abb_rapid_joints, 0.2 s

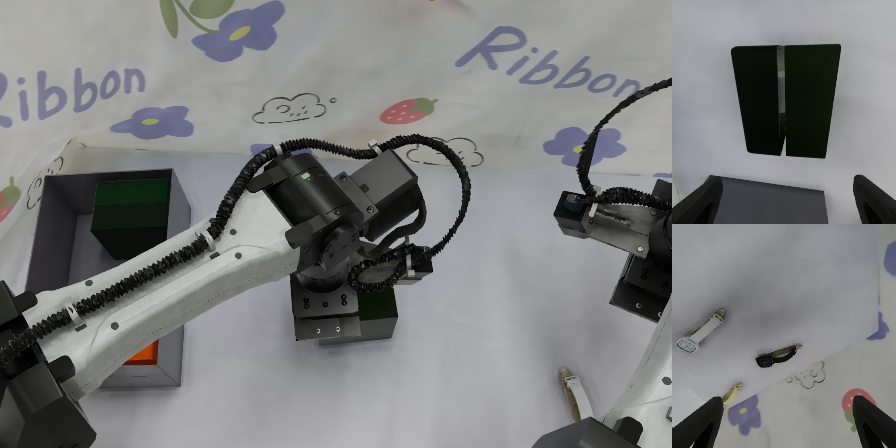R joints -32 86 87 -78 2 -97, 251 -392 218, 17 -16 -97, 89 -40 23, 93. L joints -51 106 96 -76 -6 32, 240 -43 155, 12 0 -99, -98 -13 -12, 93. Camera -12 -66 826, 44 2 -90, 4 -100 0
T_ROB_R: MoveAbsJ [-31.7,85.5,87.4,-78.3,2.4,-97.0], vmax, fine, tool0;
T_ROB_R: g_MoveTo 92.9;
T_ROB_L: MoveAbsJ [-51.2,105.7,96.2,-76.0,-5.6,31.5], vmax, fine, tool0;
T_ROB_L: g_MoveTo 93.3;

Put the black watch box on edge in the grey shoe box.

T_ROB_R: MoveAbsJ [-33.2,88.1,90.1,-80.7,0.2,-99.1], vmax, fine, tool0;
T_ROB_R: g_MoveTo 93.9;
T_ROB_L: MoveAbsJ [-52.2,108.3,96.6,-74.2,-7.8,30.2], vmax, fine, tool0;
T_ROB_L: g_MoveTo 94.0;
